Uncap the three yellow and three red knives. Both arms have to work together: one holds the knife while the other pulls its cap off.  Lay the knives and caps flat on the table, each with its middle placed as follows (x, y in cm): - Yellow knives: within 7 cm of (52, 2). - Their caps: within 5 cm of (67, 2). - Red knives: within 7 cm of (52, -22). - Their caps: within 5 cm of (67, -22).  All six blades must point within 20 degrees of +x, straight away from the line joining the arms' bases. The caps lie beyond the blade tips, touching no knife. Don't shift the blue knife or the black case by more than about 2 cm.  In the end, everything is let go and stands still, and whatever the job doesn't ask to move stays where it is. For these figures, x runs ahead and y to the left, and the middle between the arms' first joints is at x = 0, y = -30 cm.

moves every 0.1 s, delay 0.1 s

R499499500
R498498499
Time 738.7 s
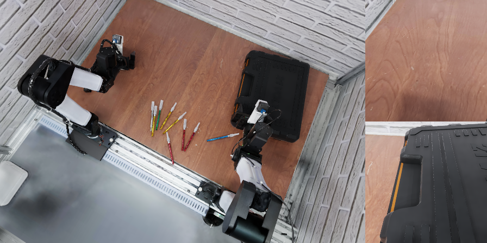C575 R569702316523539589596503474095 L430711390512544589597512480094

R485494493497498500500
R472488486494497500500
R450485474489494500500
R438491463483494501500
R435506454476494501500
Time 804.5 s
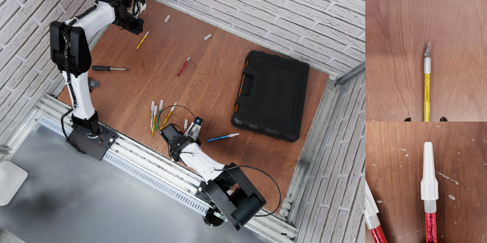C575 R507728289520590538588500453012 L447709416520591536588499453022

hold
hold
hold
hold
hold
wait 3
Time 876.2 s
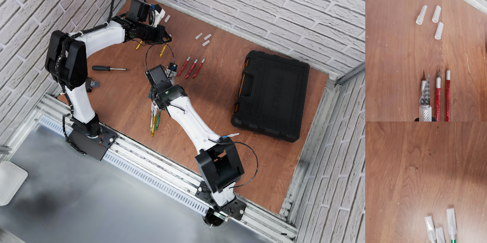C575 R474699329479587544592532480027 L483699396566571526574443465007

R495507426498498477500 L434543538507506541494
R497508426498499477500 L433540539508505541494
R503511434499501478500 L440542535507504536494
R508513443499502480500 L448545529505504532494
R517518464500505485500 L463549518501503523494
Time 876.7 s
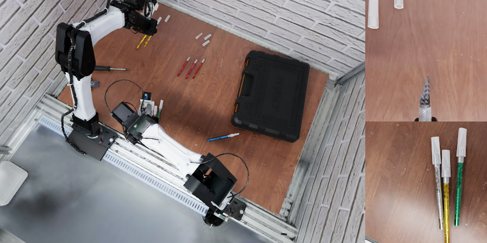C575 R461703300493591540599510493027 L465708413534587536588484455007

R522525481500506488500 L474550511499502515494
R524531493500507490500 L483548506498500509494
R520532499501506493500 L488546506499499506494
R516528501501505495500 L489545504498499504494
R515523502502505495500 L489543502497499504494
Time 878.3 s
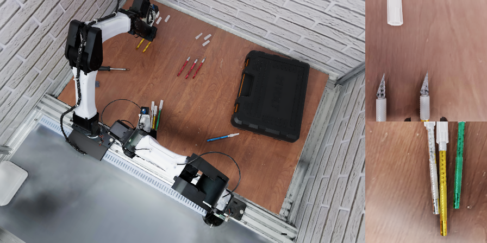C575 R461716293500592540600503492027 L460723418523589539587498451022

R516504498500503495500 L487522495495498503500
R512503499500503496500 L485506490495498503500
R508501500500502497500 L483490486495498503500
R505499501 L480473481496498503500
R504499501 L479455479497498503500
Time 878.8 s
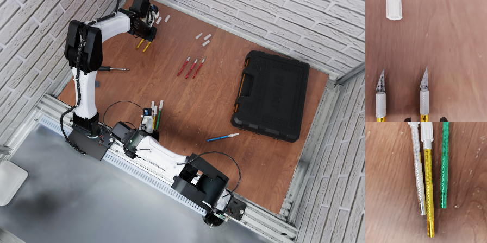C575 R464717292505591540599499490027 L460721417523590538587498451022

R503499501 L481462483498498502500
R503499501 L482479486496498503500
R502499501 L484499490495498504500
L486509493494498504500
L487509496496498503500
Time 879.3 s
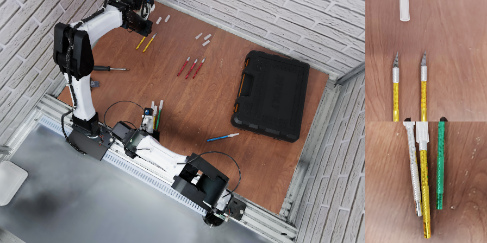C575 R465717292506591540599498489027 L457707413523589538587498451022

L489507498497498503500
R499499501 L489507500498498502500
R499499501 L489506500498498502500
R498499501 L489506500498498502500
R498499500 L489506500498498502500
R498499500 L490506500498498502500
R498499500 L490506500498498502500
R498499501 L490506500498498502500
R498499500 L489506500498498502500
R498499500 L490506500498498502500
R498499500 L491506500498498502500
R498498501 L492506500498499502500
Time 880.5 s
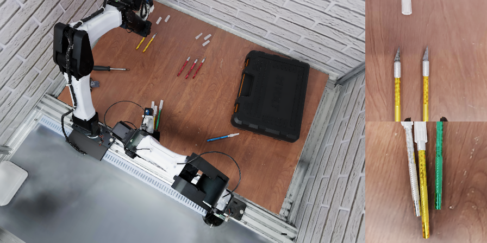C575 R465717292506591540599498489027 L456708412522590537588498452022

R498499501 L493506500
R498499501 L493506500
R498499501 L493505500
R498499501 L493505500
R498499501 L494505500
R498499501 L494505501
R498499500 L493505501
L494505501
L494505501
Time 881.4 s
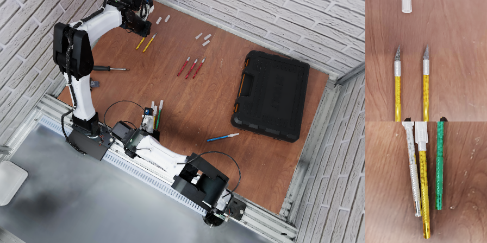C575 R465717293506591540599498489027 L456708412522590537588499452022

L494505501
R500501500500500501506 L494506501
R500503500500499501506 L494506500
R501510499 L494506500
R501516498 L495506500
R503523497 L495506500
R503525497 L495506500
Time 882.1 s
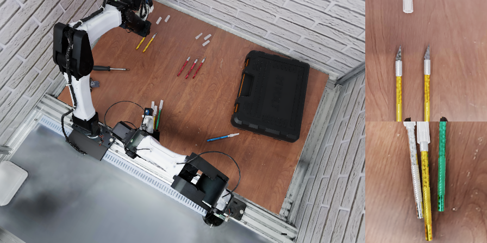C575 R465718293506591541599499489032 L456708412522590537588499452022

R503524497 L495506500
R501521498 L495506500
R501519498 L495505500
R501518498 L497505499
R502514498 L499505499
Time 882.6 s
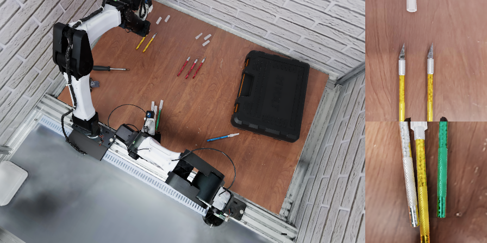C575 R466726292506591541599498489032 L455708412521591537588499453022

R502511498 L500505499
R502508498 L500505499
R503507498 L500505499
R504507497 L500505499
R505507496 L500505499
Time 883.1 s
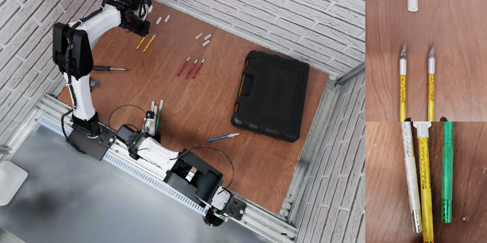C575 R465727293505591541599500489032 L454708412521591537588499453022

R505507496 L500505499
R505507496 L500505499
R505507496 L500505499
R504507496 L500504499
R504506496 L500503499
R504506496
R504506496
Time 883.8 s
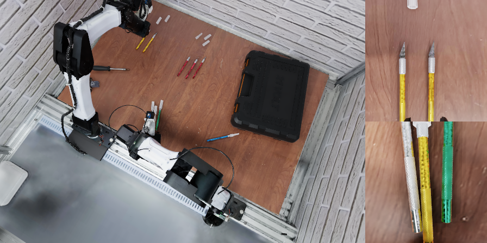C575 R465727293505591541599500489032 L454709412520591536588499453022

R504506496
R504506496
R504506497
R503504498
R503504497
R503504497
R503504497
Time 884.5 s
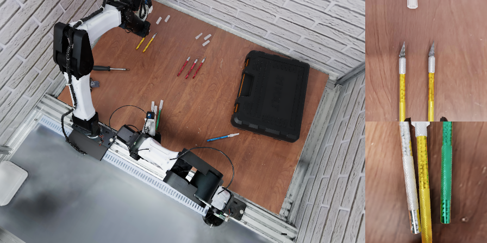C575 R465728293505591542599500489032 L454709412520591536588499453022

R503502499499499499487
R502500501500500500487
R502500501499501500489
R503500500
R503501500
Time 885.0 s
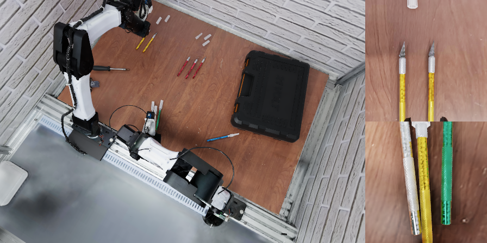C575 R465728293505591542599500489018 L454709412520591536588499453022

R502501499
R502501499
R502501499
R501500499
R501501499
R501500499
hold
hold
R501500499499500500493
R501500499499500500493
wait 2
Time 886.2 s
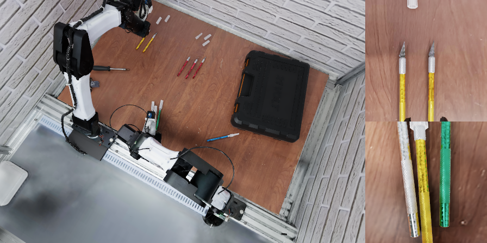C575 R465728293505591542599500488010 L454709412520591536588499453022

hold
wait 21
R500500499500500499490
R500500499500500499490
R501500500501500499494
R501500500501500499494
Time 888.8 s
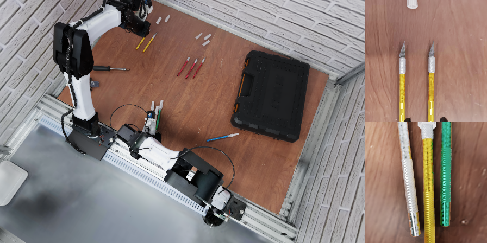C575 R465728293504591541599501488006 L454709412520591536588499453022

R501500501501500499494
R502496501
R502493501
R501476501 L503499496499499497528
R501460501 L506497492498499494528
R501448513502501503494 L514491480495497485515
R501442526505502507494 L522483471494495477500
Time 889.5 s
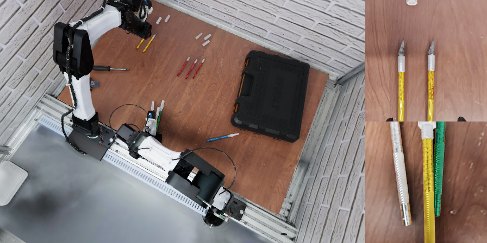C575 R467724291507592538599497489006 L454710411521592534588498453049

R506451548507505512494 L531470464493493469500
R512463564508506515494 L538457465494492463500
R513472575508506518494 L541453466495492460500
R508472582510505521494 L543456464493492459500
R501469586512504524494 L544459462492493459500
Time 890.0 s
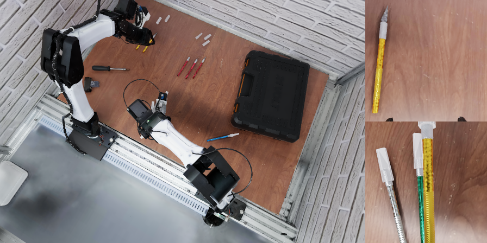C575 R475712309499593538597511477006 L461706396545585526587465465049

R498471588513503524494 L546458462492493459500
R499476587512503523494 L546459467494494461500
R500478586512503522494 L545459473495495463500
R499477580512503520494 L544467487498496471500
R499475574512502519494 L543477497500498478500
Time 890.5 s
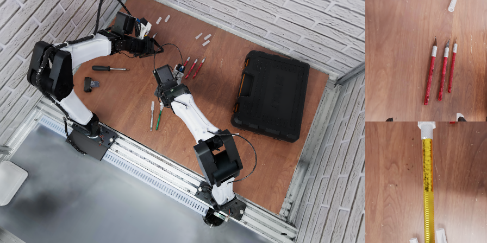C575 R481707339479587545587538467006 L473701380572566522569430481049

R496478557511501515494 L542485506503499485500
R494480543510500511494 L539497509502500489500
R492484528509500507494 L536505510502500493500
R492486522508500504494 L535502513503499494500
R493487518508500503494 L531494514506499494500
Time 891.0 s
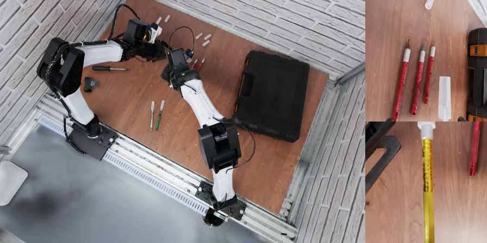C575 R484704354470582549579550466006 L487705379579558520561422484049

R494488518508500502494 L527491514506499494500
R495489516508501502494 L519488512506499495500
R495489516508501502494 L514487510505499495500
R496489517508501502494 L510486507504499495500
R496489517508501501494 L509486506504500495500
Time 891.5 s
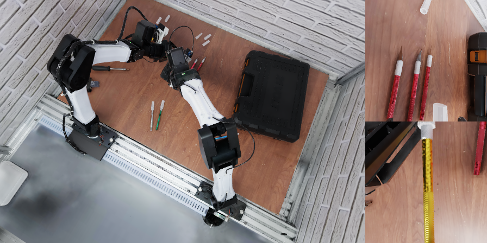C575 R483703354468581549579551467006 L493707382580557522560422483049

R496489517508501501494 L508487505504500496500
R495489516508501501494 L508487505504500496500
R496489517508501501494 L507488504503500496500
R496489517508501501494 L507488504503501496500
R496489517508501501494 L507488504503501497500
R496489517508501501494 L507488504503501497500
R496489517508501501494 L507488504503501497500
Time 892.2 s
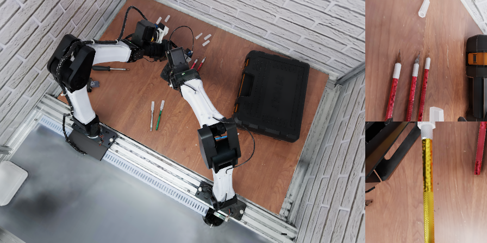C575 R483703354468581549579551467006 L493706382580556523560421483049

R497490515508501501494 L507489503503501497500
R498492512506501501494 L507490502503501497500
R499495508504501500494 L506491502503501497500
R500497505 L506492502502501497500
R500498504 L505492502502501497500
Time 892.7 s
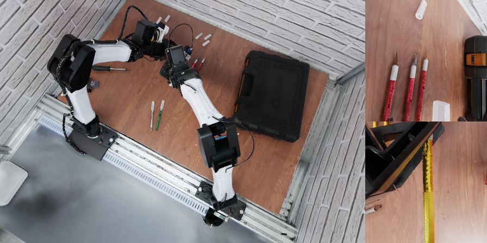C575 R482701357467578553578554469006 L493706383580555523559421483049

R500498504 L505492502502501497500
R500498504 L505491502503501497500
R500498503 L505491502503501497500
R500498503 L505491502502501497500
R500498503 L505491502502501497500
R500498503 L505491502502501497500
R500498503 L505491502502501497500
R500498503 L505491502502501497500
R500499502 L505492501502501497500
L504493500
L503496499
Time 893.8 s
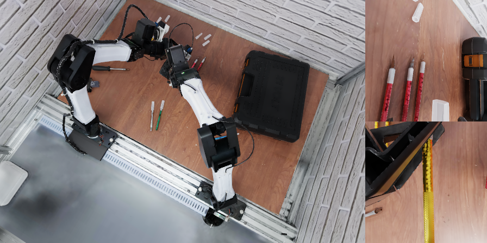C575 R482701358468577554578554469006 L494705383581554524558421482049

L502497499
L502497499
L502497498
L502496500
L503494501
L503492503
L502492503
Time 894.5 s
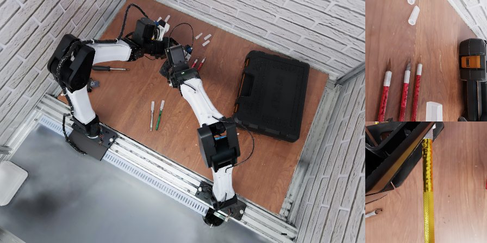C575 R482701358468577555578554469007 L495703384582552524557420480049

L500496501
hold
L498503497498500502460
L498503497498500501460
L498503498498500501469
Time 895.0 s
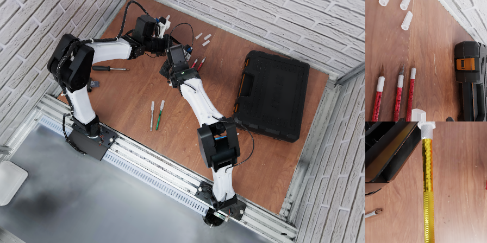C575 R483701358468577555578554469007 L496701385582552524557420480021

R499501498 L499501498499501500490
R498501498 L499501498499501500491
R498501498 L499501498499501500491
R498501498 L499501498499501500491
R498501498 L499501498
R498501498 L499501498
R499501498 L499501498
R499501498 L499501497
R499501498 L500501499
L501501500
L505500511
L509500521
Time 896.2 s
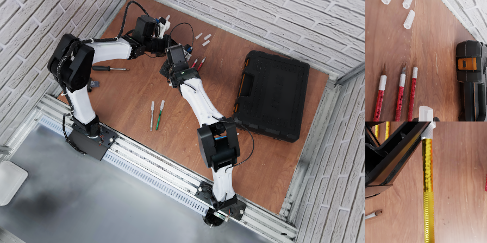C575 R483701359469577555578554469007 L496701385582552524557420480010

R498500499 L513500535
R494500496499497502494 L512500547
R489500492498495501494 L509501558502494502491
R482501485497492501495 L505503567503491503491
R475502478495489501495 L499504569505488504491
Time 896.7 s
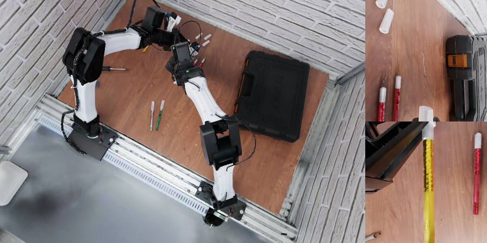C575 R490700365475574562575555464006 L506701391586550509551417478010

R469503473494487501495 L493506571507485505491
R484500483496493500494 L487507544505490508491
R505498495 L488509525505495510491
R514497500 L479514522509497518491
R514496501 L470519527514497524491
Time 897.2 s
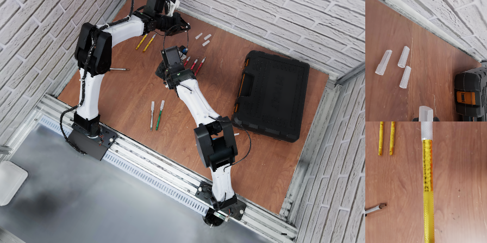C575 R478702357465577554578555471006 L505700411582552523557421477010

R513495502 L461523532518497529491
R513495502 L453527536520496532491
R513495502 L450528537521496534491
R513495502 L450528538521496535491
R513495502 L451525537521497536491
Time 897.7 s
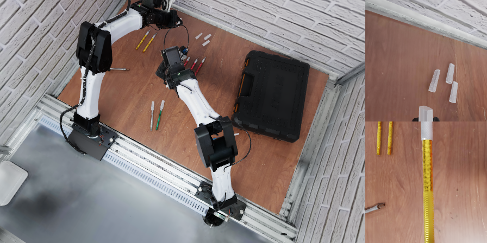C575 R478702357466577553578555471006 L495705422564567537576447463010

R513495503 L450523538522497536491
R513495502 L453525537521497533491
R513495502 L455527535519497531491
R513495503 L467529530515497523491
R513495502 L477530526511497516491
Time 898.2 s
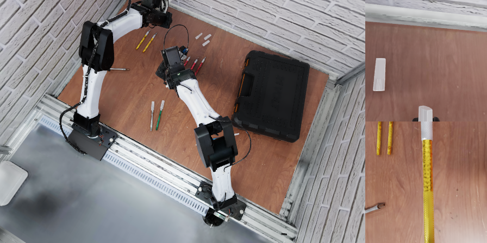C575 R478702357466577553578555471006 L482714432540575553588485454010

R513495502 L486528521508497510491
R513495502 L490527518506497506491
R513495503 L492520517506496504491
R513495502 L493514516506496503491
R511495502 L493506515506496502491
